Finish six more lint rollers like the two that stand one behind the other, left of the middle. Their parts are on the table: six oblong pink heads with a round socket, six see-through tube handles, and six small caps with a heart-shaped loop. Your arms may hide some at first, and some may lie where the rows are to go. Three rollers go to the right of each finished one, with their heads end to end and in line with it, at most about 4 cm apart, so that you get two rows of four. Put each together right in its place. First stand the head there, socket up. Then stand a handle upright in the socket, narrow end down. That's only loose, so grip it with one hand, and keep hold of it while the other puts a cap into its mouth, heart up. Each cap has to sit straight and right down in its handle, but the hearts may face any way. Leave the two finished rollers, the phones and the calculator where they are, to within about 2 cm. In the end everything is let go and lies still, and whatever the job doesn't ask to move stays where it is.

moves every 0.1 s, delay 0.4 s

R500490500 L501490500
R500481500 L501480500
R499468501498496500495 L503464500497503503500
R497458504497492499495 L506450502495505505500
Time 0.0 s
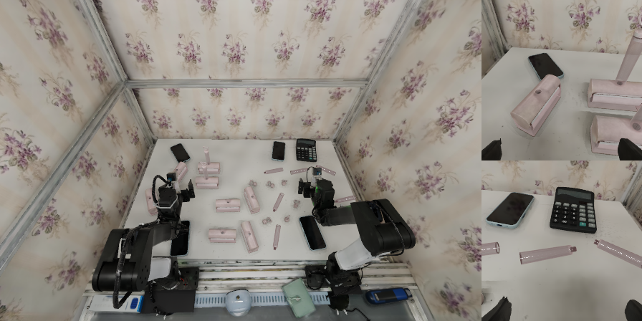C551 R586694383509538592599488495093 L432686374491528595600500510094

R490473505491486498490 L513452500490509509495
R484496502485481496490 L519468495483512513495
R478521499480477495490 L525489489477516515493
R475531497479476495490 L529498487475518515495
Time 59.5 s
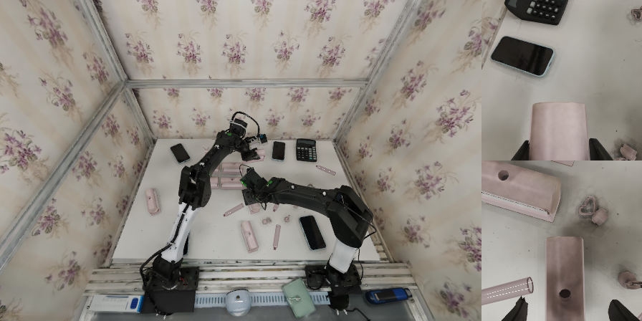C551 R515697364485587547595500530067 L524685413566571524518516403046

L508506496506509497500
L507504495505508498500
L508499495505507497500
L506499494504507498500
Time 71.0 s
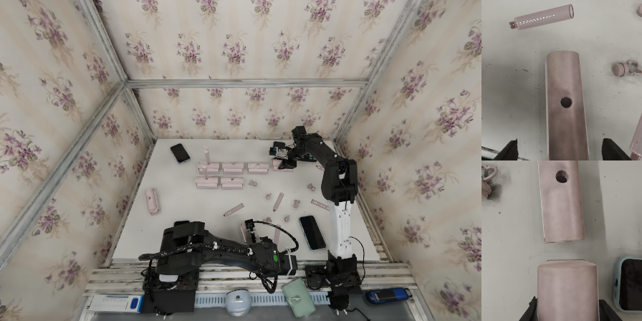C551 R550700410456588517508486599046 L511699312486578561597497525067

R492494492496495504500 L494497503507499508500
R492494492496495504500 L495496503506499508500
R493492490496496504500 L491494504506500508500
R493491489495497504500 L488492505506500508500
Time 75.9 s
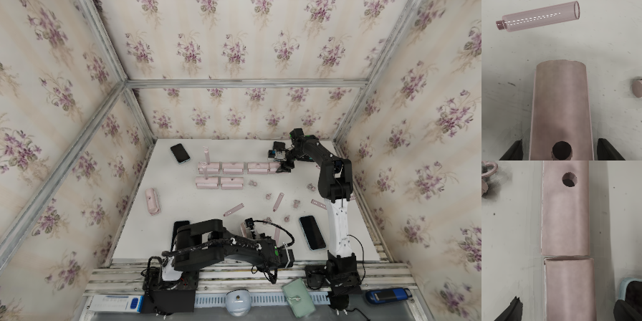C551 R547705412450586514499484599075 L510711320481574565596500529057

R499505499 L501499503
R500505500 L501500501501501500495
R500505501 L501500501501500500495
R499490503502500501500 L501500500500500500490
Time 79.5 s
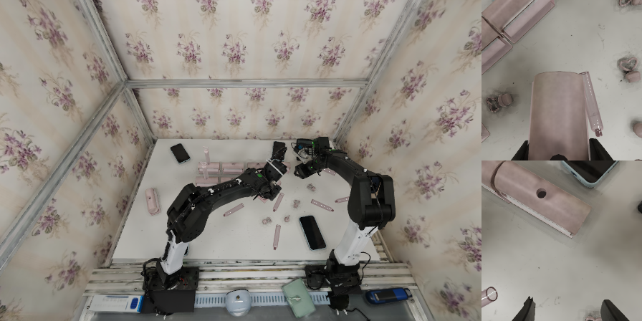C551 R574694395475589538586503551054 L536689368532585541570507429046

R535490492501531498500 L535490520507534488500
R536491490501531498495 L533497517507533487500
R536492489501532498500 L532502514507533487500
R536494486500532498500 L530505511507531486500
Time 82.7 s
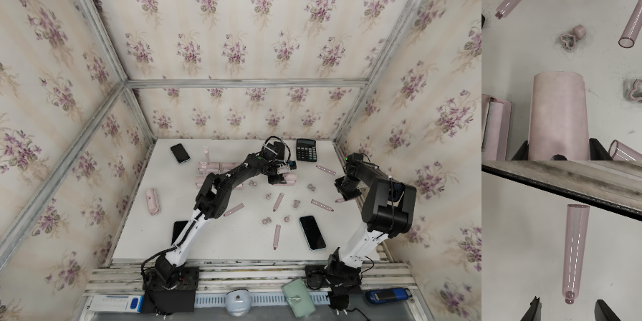C551 R624705366519598509529504404044 L557702388569572508500512401046

R512496498498503493500
R511496498498503494500
R508497498498502496500
R505498498
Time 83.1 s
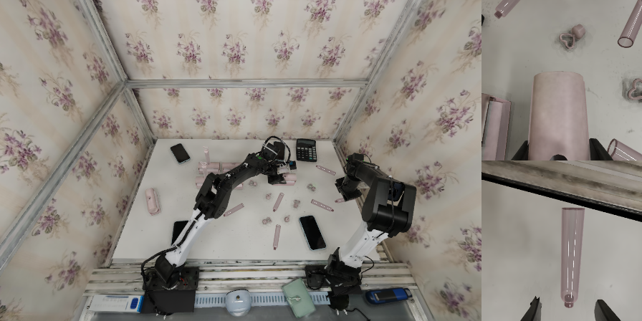C551 R625706366520598509526503403044 L556702388569572508500511401046

R503500499
hold
hold
hold
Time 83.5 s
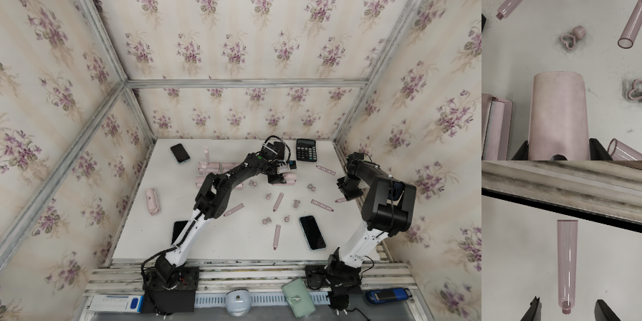C551 R628704366525597507523501403044 L556701388569572508500512401046

hold
hold
R501509501 L501508499
R502517502 L502515499
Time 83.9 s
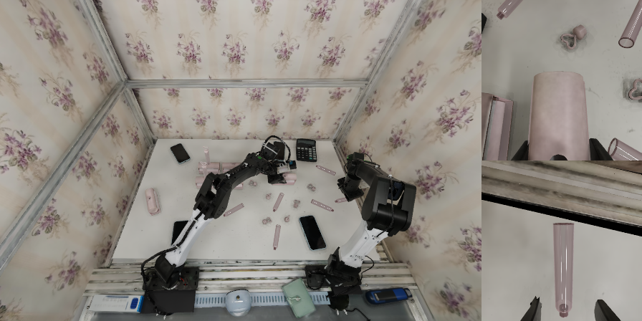C551 R628705366525597506523500403044 L556701388569572509500512401046

R504526503 L503522499
R505531502 L502529499
R504528501 L502529498
R503523501 L502529498
R501513503503498500495 L502525498
R500508502502498500495 L501524497
R498506500501498501490 L500524497498500502529
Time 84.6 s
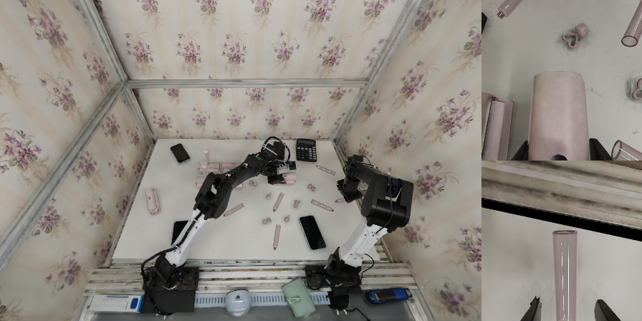C551 R630711366525597504521499402044 L556703388569572509500513401046

R498505499501497501490 L500524496497500502529
R497505498500497501490 L499524498497499502518
R497505498500497501490 L499524498497499503500
R497504498500498501490 L499509499499499501500
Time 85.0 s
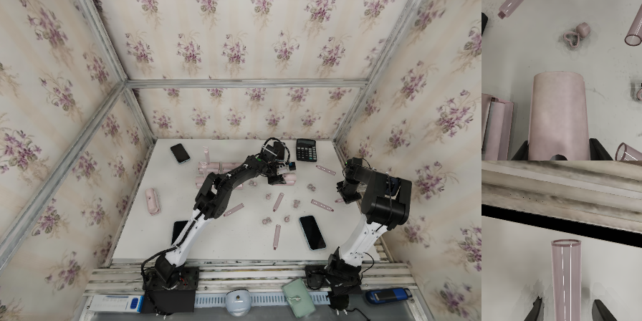C551 R631714367526596506521500402038 L557704389570571510500514401051

R497502500500499501490 L500494500501500499500
R498501501501499501490 L501487500
R497500501501499501490 L501481500502500498500
R496500502501499501495 L502475500503500497500
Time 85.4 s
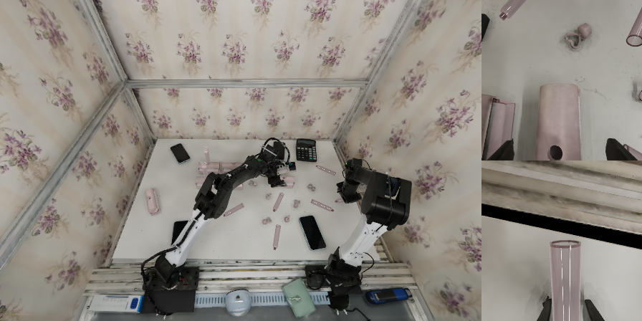C551 R631715367526596506522500402023 L557704389570570511501515401074

R496485501501499501495 L502471500504500497500
R496470501501499501495 L502471499504500497500
R497463501501500501505 L502478498503500497500
R492456503501494499500 L496481494502501503500
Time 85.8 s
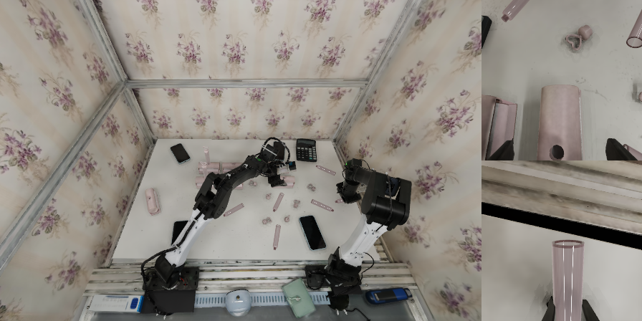C551 R631715366526596506523500403019 L557702389571570512501516401074

R487455505502488497500 L490482490502502509500
R478466505500481497500 L478489481502504516495
R472476508499476498500 L468494474503505521495
R479484507499482498500 L471499477502504518491
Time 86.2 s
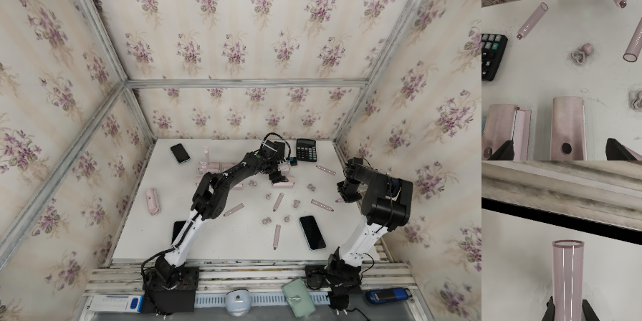C551 R631712366524597505523499403019 L557694390573567515501520402074

R484489509500481499500 L466509476501504520490
R487490511500479500500 L463521474500505524490
R489490510501483500500 L469527476498504521492
R488493515502481500500 L467524476499505523490
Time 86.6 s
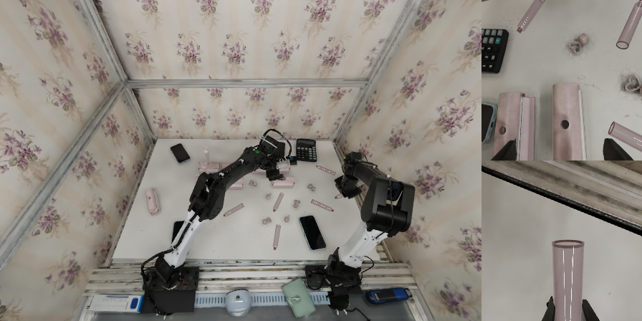C551 R625704368524596510540499408019 L552687387565574516497524403068

R489496520503479500500 L464520475500506524490
R490500523503478500500 L459521478501507527490
R492504525502478500500 L455524481501507528494
R494505523502481501500 L458531493500507529500
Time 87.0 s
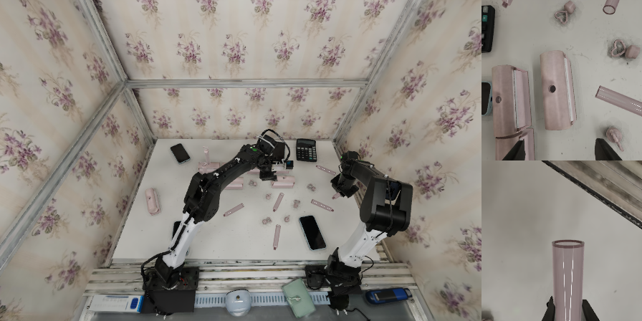C551 R621705370522597512555498416019 L542688383553583517489526404054

R496503522502484501500 L462538500499507528500
R498497520503489500500 L471534502498506522500
R500493517504493499500 L477539504496505520500
R500493514504496499500 L478542505494504519500
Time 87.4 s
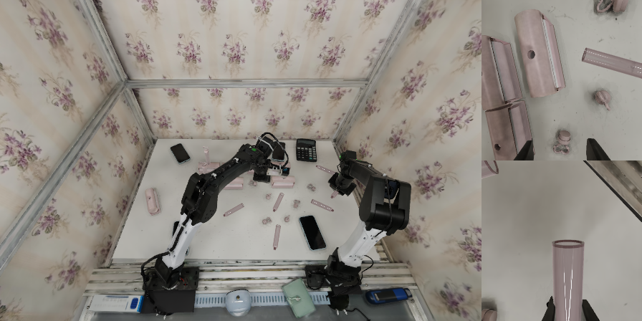C551 R619706374518597516570499428019 L532690380536592518478527406043

R500494510503498499500 L480540507494503517500
R500494509 L479538505493502515500
R500494509 L481533499493502513500
R500494508 L484530498493501511500
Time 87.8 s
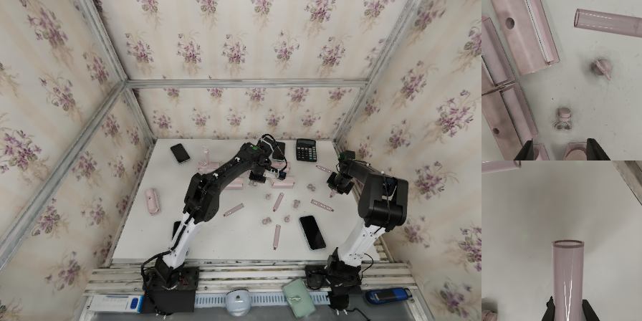C551 R618708377515597517577499436020 L527693382522595520468527409043

R499496506 L486529497493501510500
R499499503 L487530498493501510500
L486532498493501511500
L485533498493501511500
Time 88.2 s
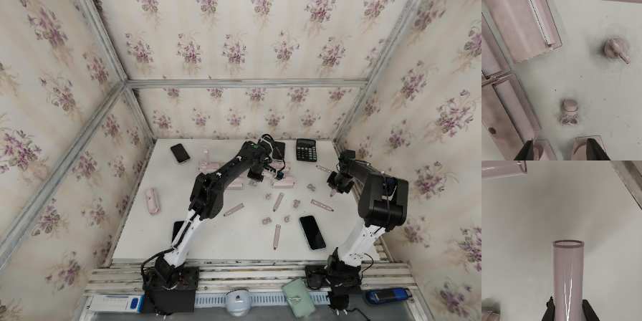C551 R619707378515597519578500437020 L524697386515597520464524410043

L485532497493501510500
L487530495493500509500
L489527494493500508500
L491526493493500507500
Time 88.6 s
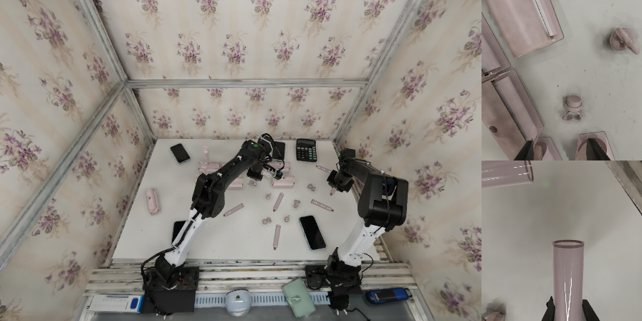C551 R619707379516597520578500438020 L523698388512597521462524411043

L491526492493500507500
L491527491493500507500
L491527492493500507500
L492525493494499506500
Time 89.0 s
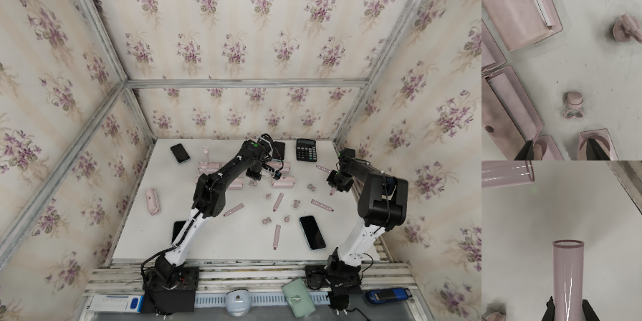C551 R619706379516597520578501438020 L522699389510597520461523411043

L494518494495499505500
L497507496498500502500
L499499498
L500496500
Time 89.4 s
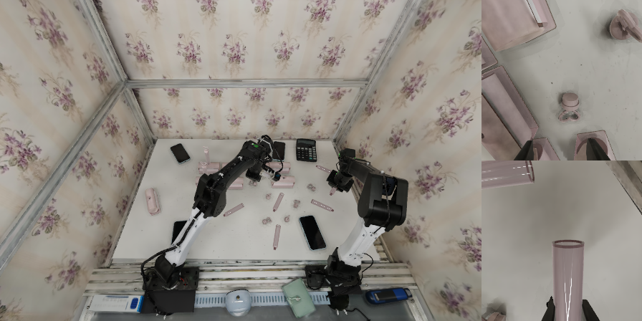C551 R619706380516597520578501438020 L521702388507598517460519410043

L501496500
L501496500
L501495501
L501495501
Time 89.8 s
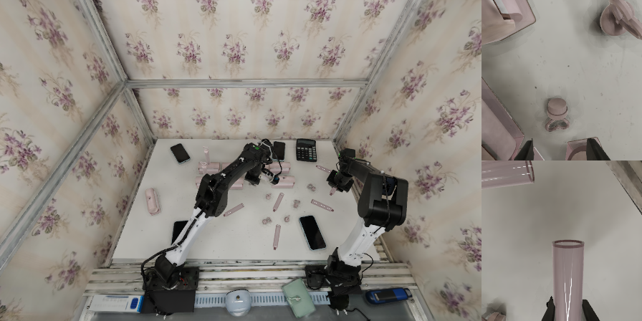C551 R619706380516597520578501438020 L519706387503599514459514410043

L501493501
L502492502
L502492501
L501492501
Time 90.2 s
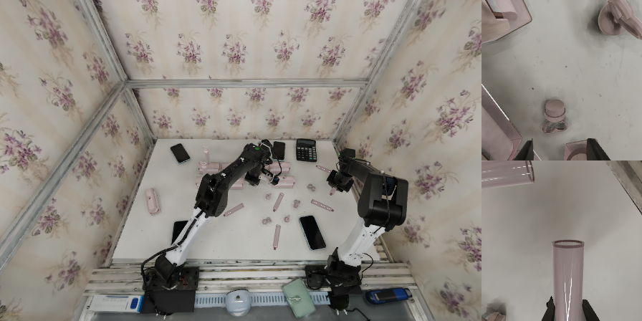C551 R619706380516597520578501438020 L519708387503599513459513410043

L501494501
L500498500
hold
hold
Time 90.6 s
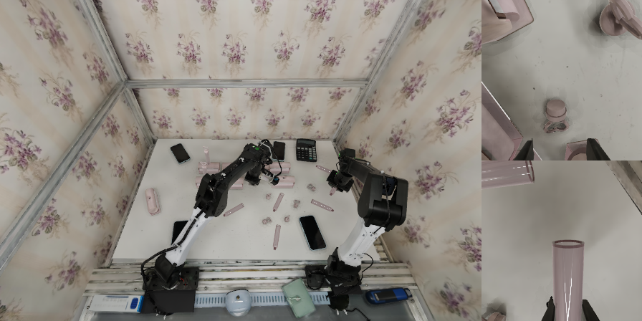C551 R619706380516597520578501438020 L519707387503599514459514410043

L501510501
L502519503
L502526504
L503529506
R500508500 L503528506
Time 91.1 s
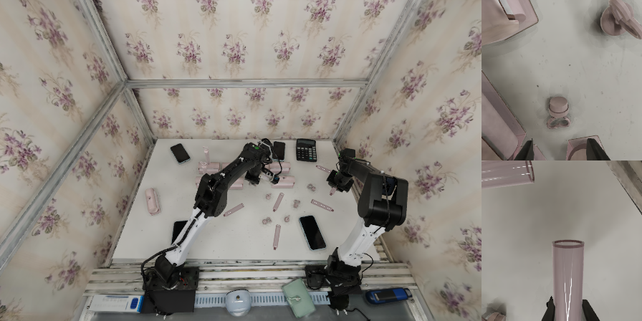C551 R619706380516597520578500438020 L519706387504599515459515410043

R499515501 L503526506
R499522501 L502523504499500501495
R499526500 L501520502499500501495
R500524498 L499521500498500502490
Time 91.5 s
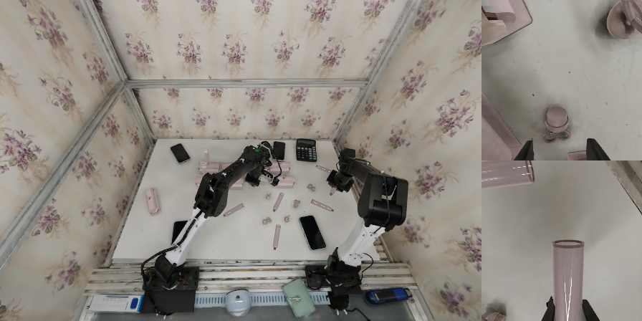C551 R619707380515597520578500438020 L520710388504599515460515410043

R500519498 L499521499497500502490
R500512499 L498521498497500502490
R500507498 L498520498497500502490
R500506497 L498520498497500502490
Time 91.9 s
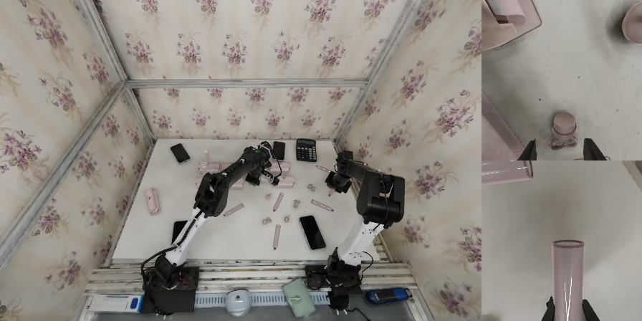C551 R618712380515597520578500438020 L521711389506598517460518410036

R500506496 L498517498497500502490
R499506495 L498513498498500502490
R499506494 L498513498498500502492
R500505495 L498512498498500502494
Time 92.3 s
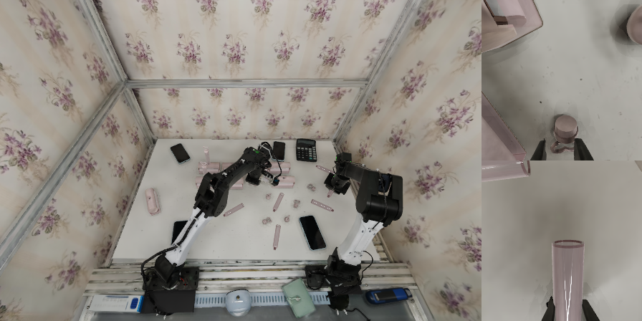C551 R619714381516597521578501438020 L521713389506598517460518410021

R500503497 L498512498498500502495
R500502498 L498513498498500502495
R500501498 L498513498497500502500
R500501497 L497513497497500502500
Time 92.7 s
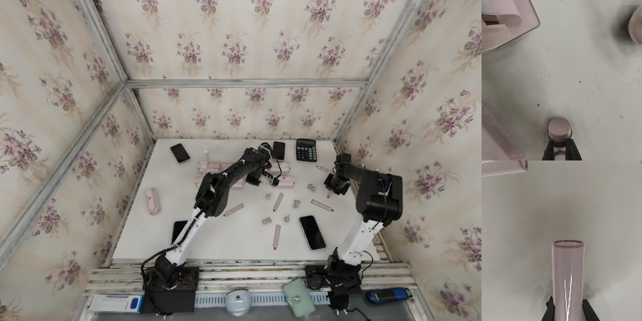C551 R618715380516597520578501438020 L521713389505598517460518410008

R500501497 L497513497497500502500
R500501497 L497513496497500502500
R499501497499500500515 L497513496497500502500
R500501497499500500515 L497513496497500502500
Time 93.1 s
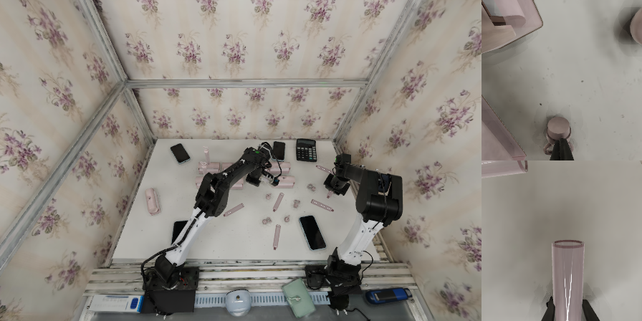C551 R619715381516596521578501438020 L521713390506598517460518410000

R500500498499500500510 L498513495497500502500
L500513494497500502500
R497483497 L499495494497500502500
R494467493 L499477494497500502500
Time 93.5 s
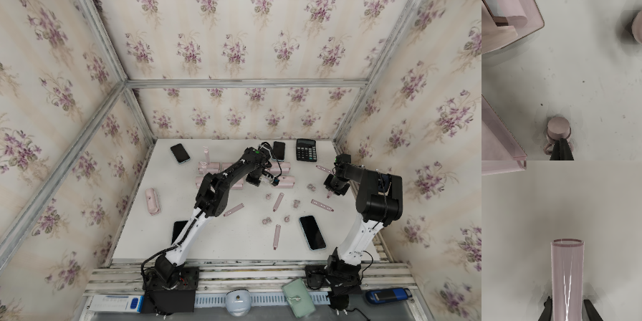C551 R619716380516597521578500438028 L521713390506598517460518410000

R490455491 L502464489500503502500
R488443495503501500500 L505451484503506502500
R478445500505501500500 L507449471503511503500
R469455498505501500500 L513443464504514502500
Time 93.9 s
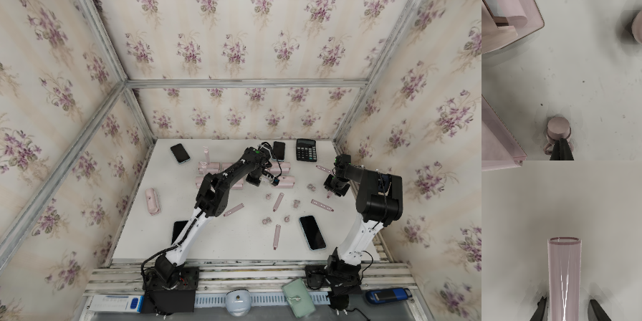C551 R618716379516597519578499438033 L521713390505598516460517410000

R467467495 L517442461505515500500
R464476493502500500505 L508445458505517499500
R464480493502500499505 L496451459504517498500
R464483493 L489457464505516497500
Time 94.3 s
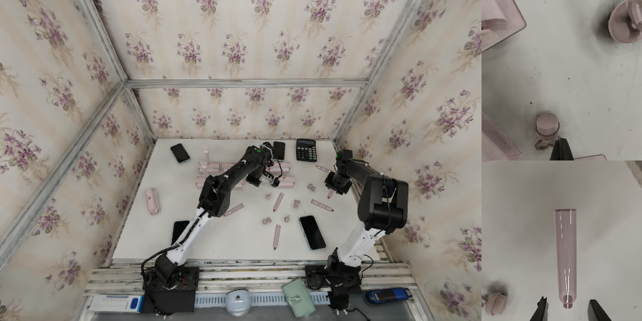C551 R613704376515597518579499438033 L521712387501599513455512411000

R463486491502500499500 L492460469506517495500
R463488490503500499500 L493466469505517494500
R465489491503501499500 L494470468504517494500
R464489491504500498500 L498475465503519494500
